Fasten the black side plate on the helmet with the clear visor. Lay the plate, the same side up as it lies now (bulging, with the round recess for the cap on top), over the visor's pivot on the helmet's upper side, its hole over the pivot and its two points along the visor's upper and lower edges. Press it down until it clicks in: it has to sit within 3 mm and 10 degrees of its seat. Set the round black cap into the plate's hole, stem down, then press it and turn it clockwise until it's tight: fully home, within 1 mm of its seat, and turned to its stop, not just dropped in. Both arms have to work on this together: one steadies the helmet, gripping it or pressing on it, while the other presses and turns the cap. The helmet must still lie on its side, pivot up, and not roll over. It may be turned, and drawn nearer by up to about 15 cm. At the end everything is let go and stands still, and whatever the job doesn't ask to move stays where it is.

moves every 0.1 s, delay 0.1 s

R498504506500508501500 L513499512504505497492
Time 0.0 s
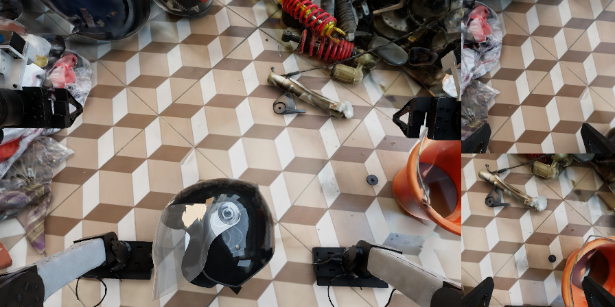C571 R590607305499589545600501500095 L413607310500588548600501499095

R497508513500517502500 L526497525509511494492
R486520522498522503500 L547501540512519490479
R478529528496525505500 L565504550513526487483
R473536532494527505500 L575506556514530485474
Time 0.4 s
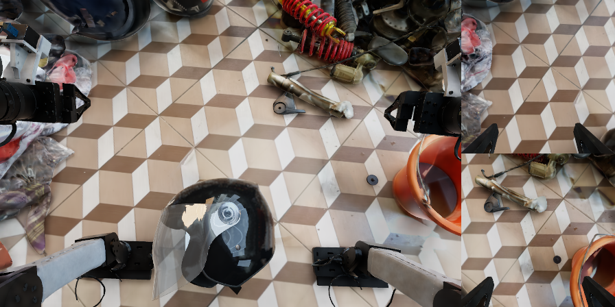C571 R586610308502590544599503490095 L420608316508585552599497488075

R474536533494530505500 L578504558516531484483
R474534533495531504500 L580508557517532483474
R475534532495532504500 L582512554517532483483
R475533531495531504500 L579515549517531484483
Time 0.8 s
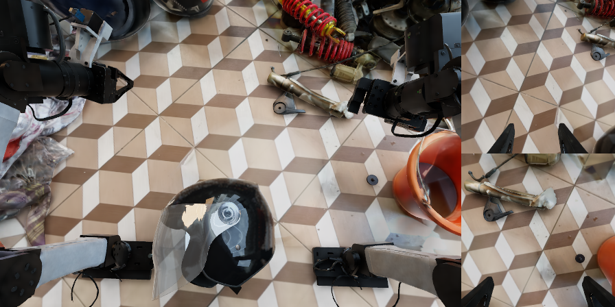C571 R575623318506594533595505468095 L443615332535577553590487459043

R474530532496531503500 L575515545516530484492
R474526532497530503500 L572516541517529484488
R474526530497528502500 L571518539517529484492
R476526527496527502500 L573524536516529484488
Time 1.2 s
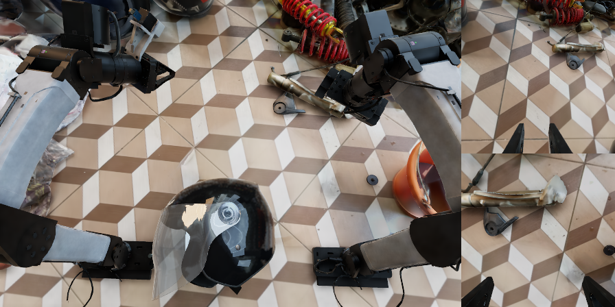C571 R565635328510597523583505444095 L464625346558567546574481436025

R478527523495526501500 L573528534514529485492
R477531522494526501500 L573529533514529485489
R475535522492525501500 L572524534515528484493
R474542521491524501500 L567517533516526484488
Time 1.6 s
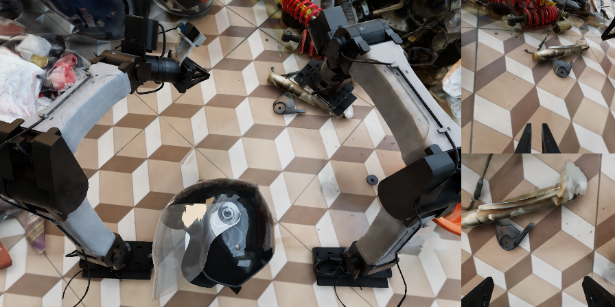C571 R555645339511598518568506427095 L484643356575558532553477419011

R474546519491523500500 L563514529515524485491
R475547514490520500500 L559518525514521486500
R476545512491517500500 L556524522512519488500
R480536508492513501500 L550530515509516490500
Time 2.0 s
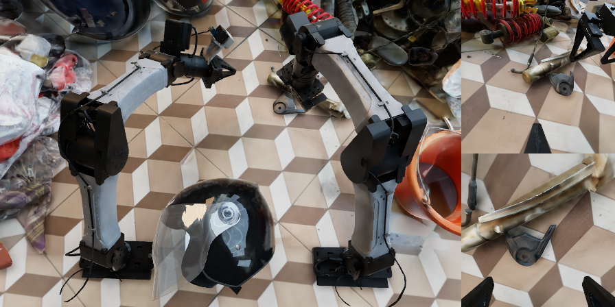C571 R546659349512599511551503414095 L503654367586546522534481408000

R485529504493510500500 L545533511507514492500
R492516496494507500500 L535526506505511493500
R497508490494504499500 L527517505505510493500
R500504486494502498500 L517503502505507494500
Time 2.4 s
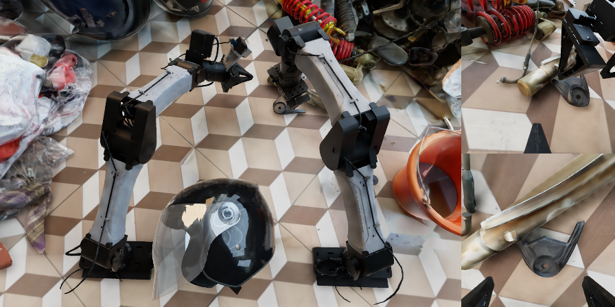C571 R541668355511599508543503410095 L515668372590542515524483404000

R500503487494501498500 L511495500504506495500
R500503487494501498500 L507491498504505496500
R500503488494500498500 L506492498503505496500
R500504490495500498500 L506494497503505496500
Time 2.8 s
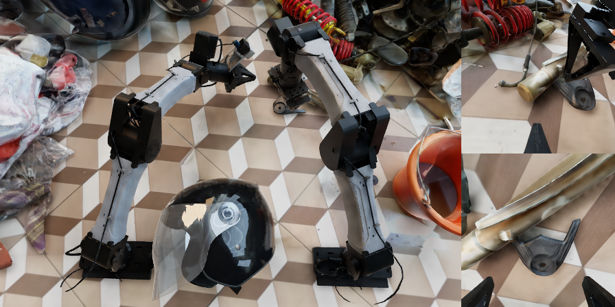C571 R541667354511599507542501409095 L517669373590540514522484404000

R500505492496500499500 L506495496502505496500
R501504495 L505497497502504497500
R501502498 L504500497501503498500
R501502499 L503502498
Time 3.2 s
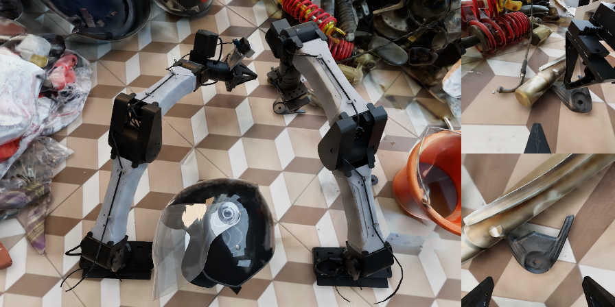C571 R541668352512599504542498409095 L518667373592538512518485403000

R501502500 L501502499
hold
hold
hold
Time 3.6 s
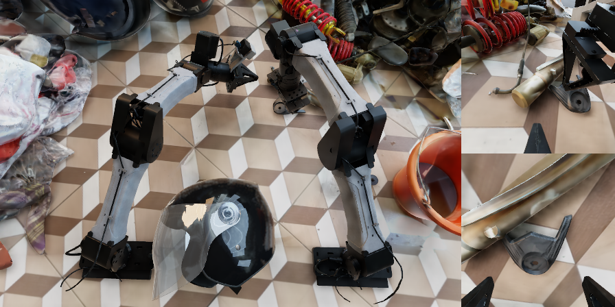C571 R541668351512599502542497409095 L519668372592537510517485403000

hold
R500506506503499500500 L501500501500499500505
R500513510505497500500 L502500502
R501517510505497500500 L504502501
R500511512507498501500 L507505501
R500502514509498501500 L510509500500499501500
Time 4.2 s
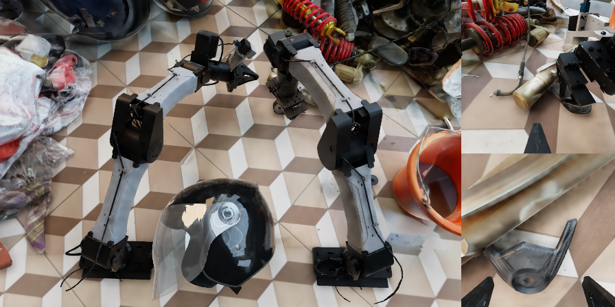C571 R542677350514599498542493410095 L519667372593536511516487402000

R500499513509498501500 L513512500
R501498511507498501500 L514513500
R502501511506498500500 L515513502499497502500
R502502510505498500500 L513512504499496502500
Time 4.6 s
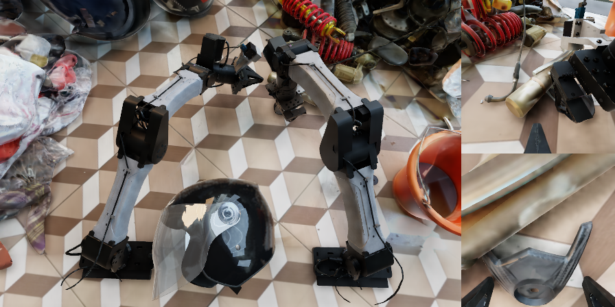C571 R541680350513599501543495410095 L524670371593536509514488402000

R502503509505498500500 L512512505499496502500
R502504508504498500500 L509511506499496502500
R502504508504498500500 L505508507499496502500
R502503508503498499500 L501506506498496502500
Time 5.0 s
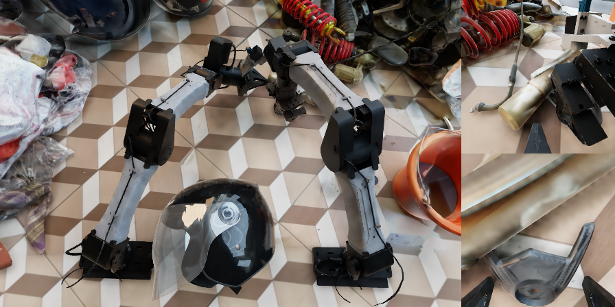C571 R541680350513599502543496410095 L528672371593536509514489402000

R502503507503498499500 L499505505498496502500
R502503507503498499500 L498505504497496502500
R502503508503499500500 L498506504497496502500
R502503508503499500500 L498506504498496502500
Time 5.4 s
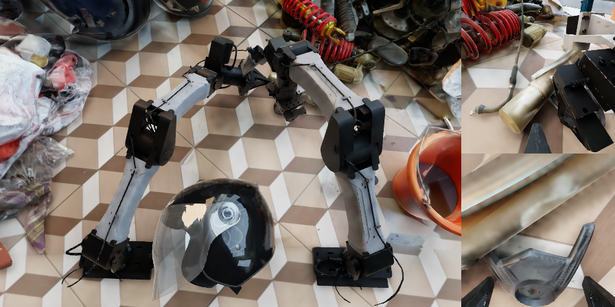C571 R541680350513599502543497410095 L528672372593535509514489402000

R501503508503498500500 L498505503498497502500
R501503508504498500500 L498505502498498501500
R501503508503498500500 L499504500
R502503505 L499503500
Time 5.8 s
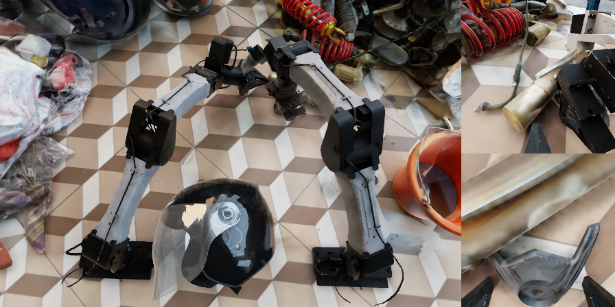C571 R541680351512599504543498410095 L528673373592537511517488402000

R501502504 L499503499
R501503504 L499502499
R501503505
R501502505
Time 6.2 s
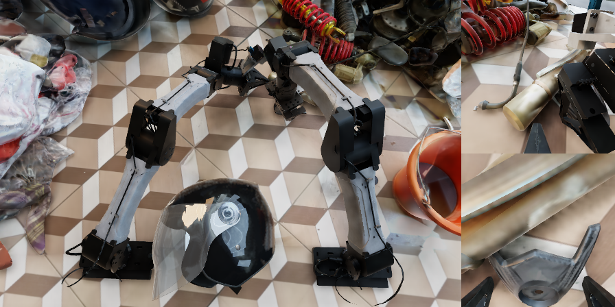C571 R541680351512599504544498410095 L528673373592537511517487402000

R501502503
R502502501 L499502499
R502502501
R501502501
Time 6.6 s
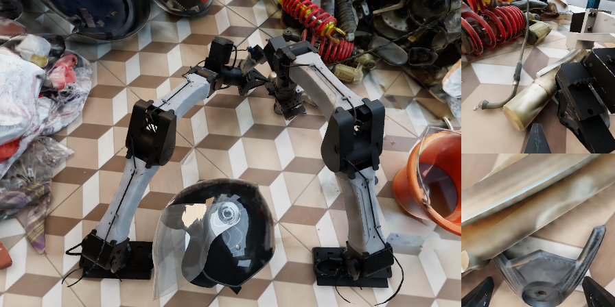C571 R541680352512599505545499411095 L528674373592537511517487402000

R501502501
R501502501
R501502501
R501502501
R503502500501501499495
R505501499501501499495
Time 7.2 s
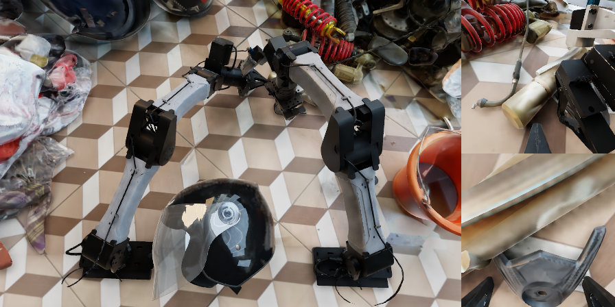C571 R541680352512599505545499411094 L528674372592537511517487402000

R505501498500501499490
R505501499500501499490
R504501499500501499490
R504501499500501499490
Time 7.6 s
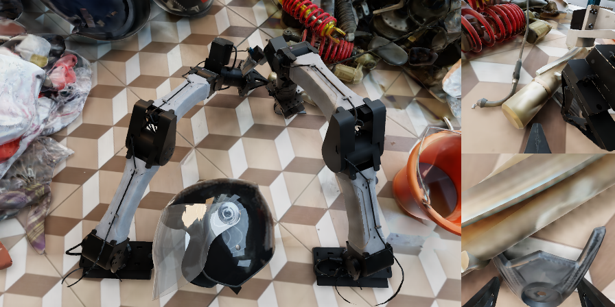C571 R541680352512599506545500411081 L528674372592537511517487402000

R504501499500501499490
R504501499500501499490
R504501499500501499490
R504501499500501499495
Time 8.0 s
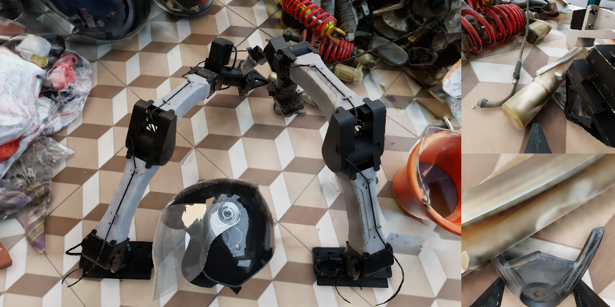C571 R541680352512599506545500411073 L528674372592537511517487402000

R504501499500501499495
R504501499500501499495
R504501499500501499505
R504501499
R504501499
R504501499
R504501499
R504501499
R504501499
R504501500 L503500502501500500500
R503500500 L505500504
R503500499 L504499505
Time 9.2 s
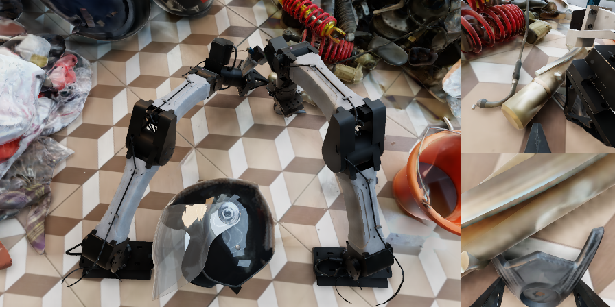C571 R541680352512599506545500411073 L528674372592537511517487402000

R503499497501501500500 L503500504
R502499494 L502501501
R502499491
R502499487
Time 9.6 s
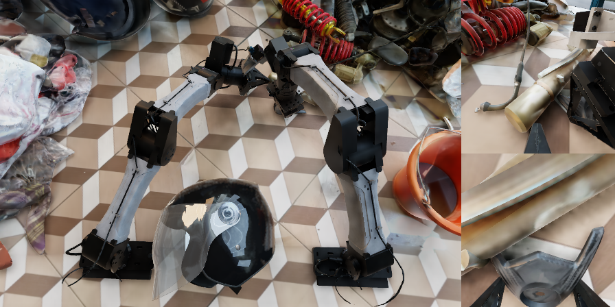C571 R541680352511599508545502411073 L529674373592536511517488402000

R502500483
R503500480497502499500
R504500477496502498500
R503501476495502498500
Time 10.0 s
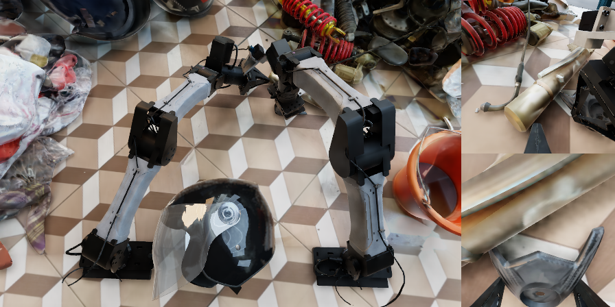C571 R542680351511599511546505411073 L529674374592537511517487402000

R502501475495502498500
R502501476494502498500
R501501477494502498500
R501500480494502499500
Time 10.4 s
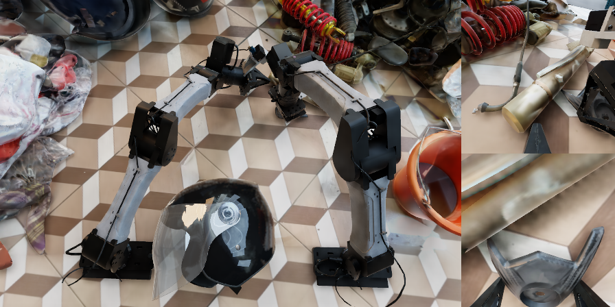C571 R542680348511599511546505411073 L529674373592537511517487402000

R501500480494502499500
R501501481494502499500
R501501481494502499500
R501501482494502499500
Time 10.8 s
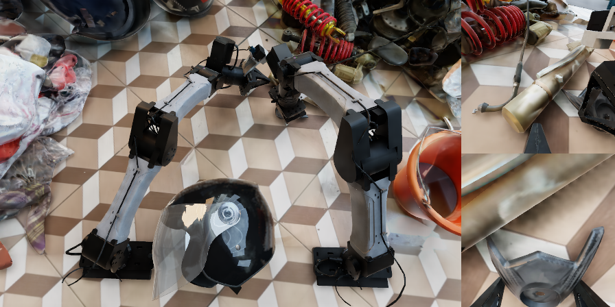C571 R542680348512599511546505411073 L529674373592537511517487402000

R501501482493502499500
R501501482493502499500
R501501482493502499500
R501499482493502499500 L489492499500499502500
R501498482493502498500 L478485498498498503500
R502493479492501498500 L461463491495492508500
R504488476491501498500 L449432488494488511500
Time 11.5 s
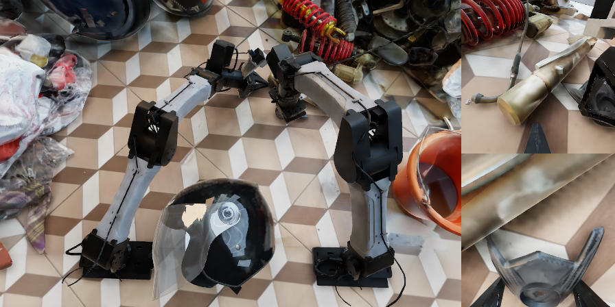C571 R543680347512599510545504411073 L527678371591541509518483403000

R501475482495497499500 L445398484497482513514
R499461488498494501500 L447385479499479515507
R496447490501484502500 L455396461497477519510
R494433491505476504500 L462415447494477521505
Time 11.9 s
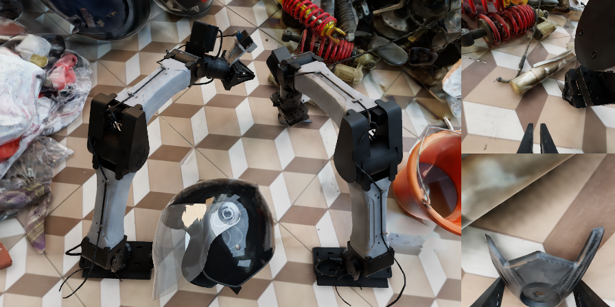C571 R544679342515599503548496412073 L513652365582553522535483408009

R493424487507466506500 L468438433493478523517
R492423482508460506500 L473451423493480523512
R491429476506454505500 L474457417495483522517
R490436474506451505500 L472456417499484520512
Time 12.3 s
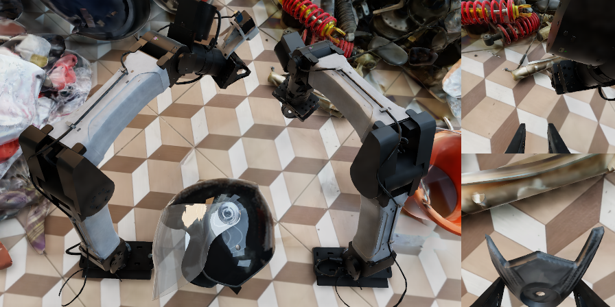C571 R544662341508599513572503431073 L508627346566567534553491416027

R485440470506448505500 L469459417503486518518
R481440467507446506500 L467461416506488516512
R475443466508447506500 L465466416509491515517
R472448465508449506500 L463469418511493514511
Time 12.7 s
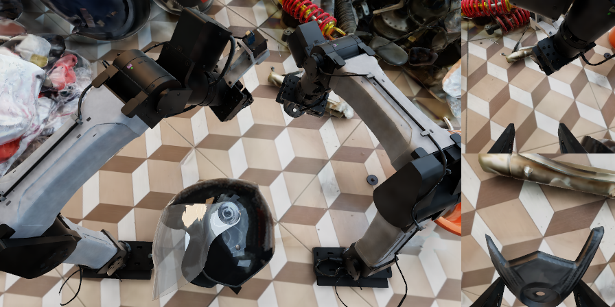C571 R542647334497598519596508472073 L505611319553574542559504419049

R469454464507451506500 L461473420514496514517
R468459462506452506500 L458476422516497513512
R465460461506452506500 L458479423520501513518
R463458458507451507500 L458481425524504512512
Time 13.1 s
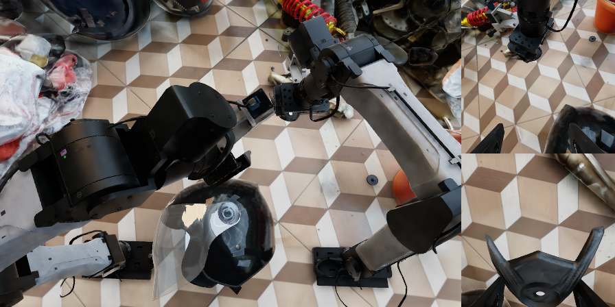C571 R534638326485597519598511518073 L501600289548572550552522418071

R461455458508451508500 L465485428529509512517
R461452458509451509500 L471488433533513512511
R462452458510453510500 L482494436537516511510
R464455457509454510500 L490499437540518510505
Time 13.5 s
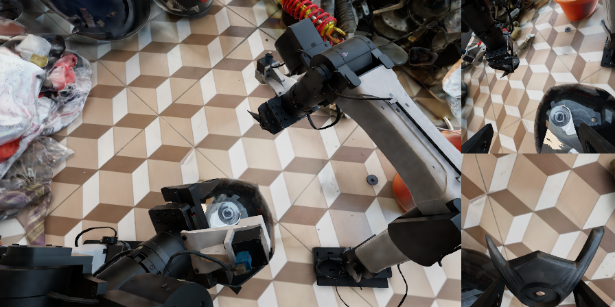C571 R523631317475596512578513561072 L497594257555563555528548417091

R466459456508454510500 L494507439543518509500
R468461456508455510500 L498514440545518507500
R466464452508452510500 L496523446546518506500
R463468448508449509500 L494527451547518504500
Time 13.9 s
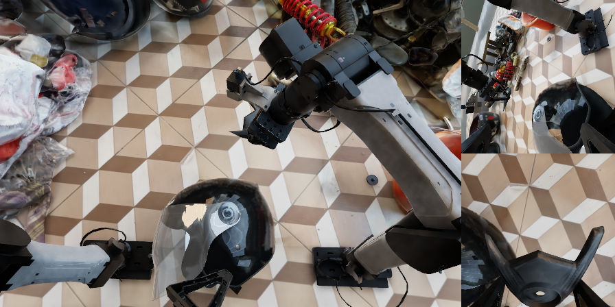C571 R513624307466594505544511589072 L499600228566548557496579439094

R464474445507449509500 L492536463547516505500
R467482445505450508500 L493543472548515505500
R472491446503454506500 L497543498543507507500
R473492448502457506500 L501539519538500507500
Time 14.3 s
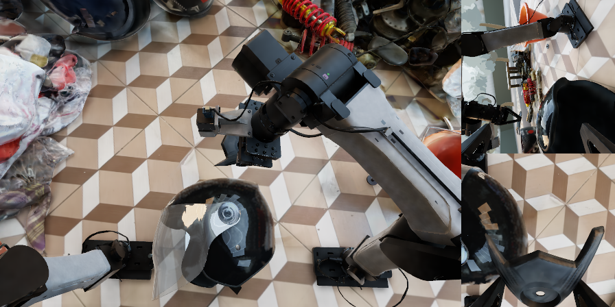C571 R502619293462592495495504600072 L497617211574530560475595483094

R477490456501465506500 L503521530526495504500
R482488464500472507500 L503509535518493502500
R490487475499483506500 L501497527511495500500
R496487482498490505500 L499492519508498499500
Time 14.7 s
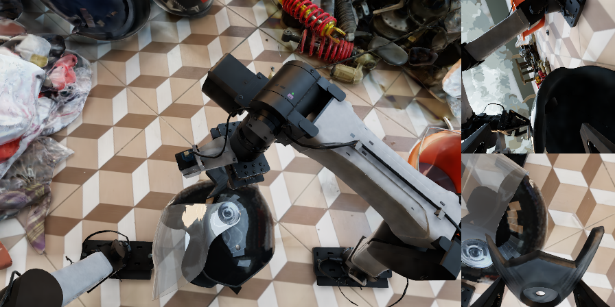C571 R494620283464592485462500593072 L499628216569521569467594504094

R498487486498495505500 L497492512507500499500
R498487487497497505500 L497492511507500499500
R498488487497498505500 L496492511506500499500
R498488487497498505500 L496493511506500499500
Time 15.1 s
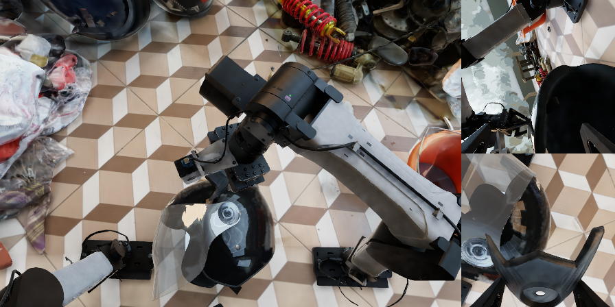C571 R494620282464592484458499591072 L499628217569520570468595505094

R498488489497498504500 L497494510505500500500
R500489491498499503500 L498494507503500500500
R501490494 L499494504
R501493497 L498495502
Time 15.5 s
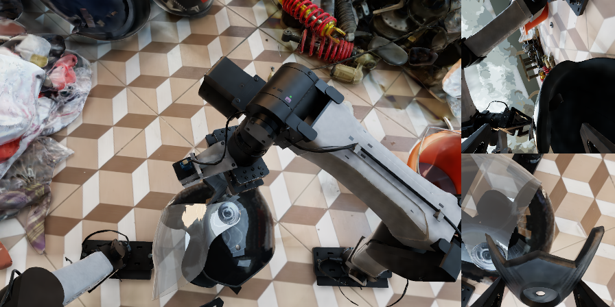C571 R493619280462591480456501590072 L499627219569516571468594510094

R502495499 L499497501
R501496500
R501497501
hold
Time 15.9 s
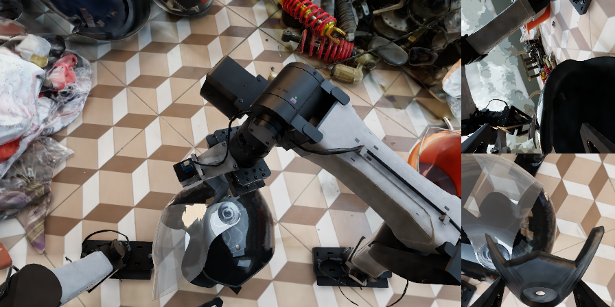C571 R493617279461590480456501590072 L498626220569516571468594509094

hold
hold
hold
hold
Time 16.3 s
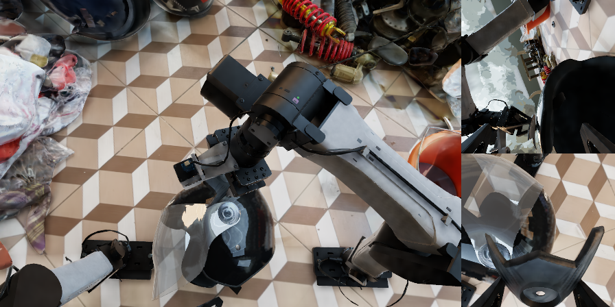C571 R493617279461590481456500590072 L498626220569516571468594510094

hold
hold
hold
R500502500 L500502505500498499500
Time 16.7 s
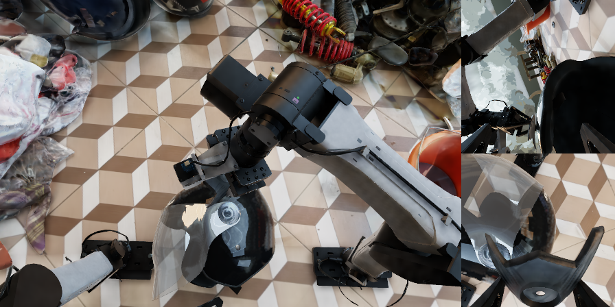C571 R493617279461590481456500590072 L498626220569516570468594510094

R500503498499500499500 L501503511500496499500
R501504496498501498500 L502504518500493499500
R501505493498501497500 L503504523499491499500
R501506491497500497500 L503505524499491499500
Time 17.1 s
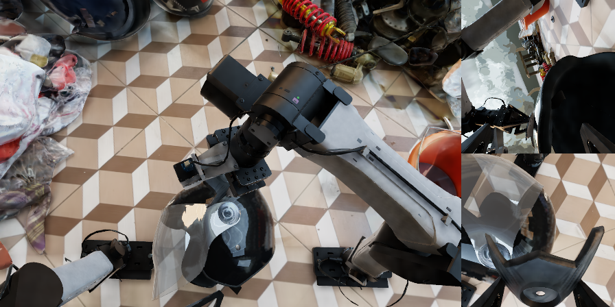C571 R493617279461590480456501590072 L499627224566516574468594508094

R501507490497500496500 L502506525500491499500
R502508491497500496500 L501505521500492499500
R502508491497501496500 L501504519499493499500
R503508493497501496500 L501503513499494499500
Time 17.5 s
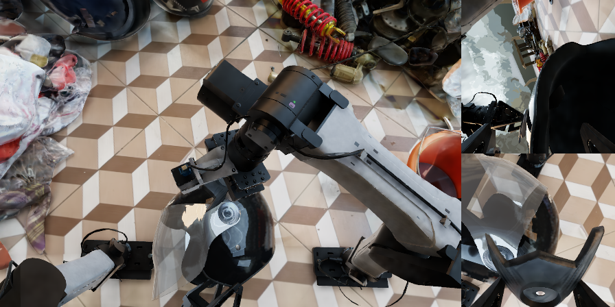C571 R493617277462590479456502590072 L499628232558516580466594505094

R503507494497501497500 L500503510499496499500
R503505495498500497500 L500501505
R502505496498500497500 L500501502
R502504496
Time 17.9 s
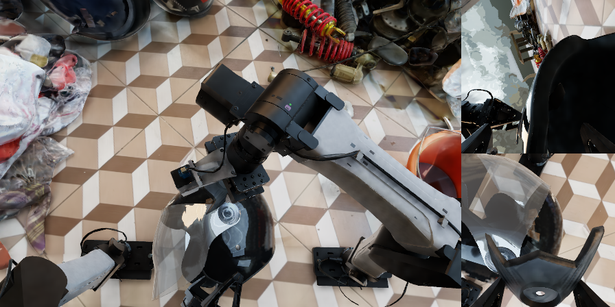C571 R493618276464591478456504590072 L499629235554516582467594504094

R501504497
R501504498
R501504499
R501503499
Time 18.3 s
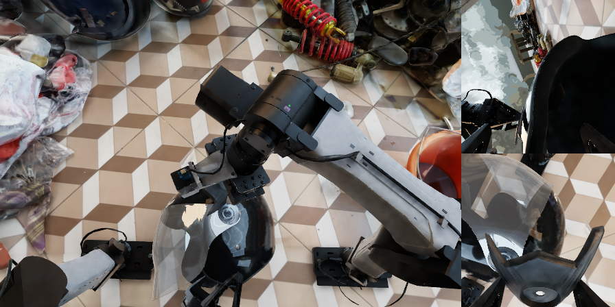C571 R493618275465591477456505590072 L499629235554516582467594503094

R501503500
R500502500
R500502500
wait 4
L500500500500500500495
L500501500500500500495
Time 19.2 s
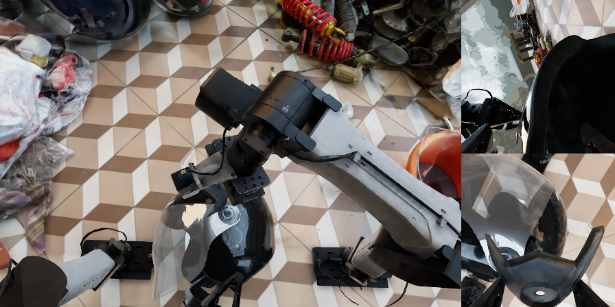C571 R494619275465591477456506590072 L499629235554516583467594503093

L500501500500500500490
L500501500500500500490
L500501500500500500490
L500501500500500500490
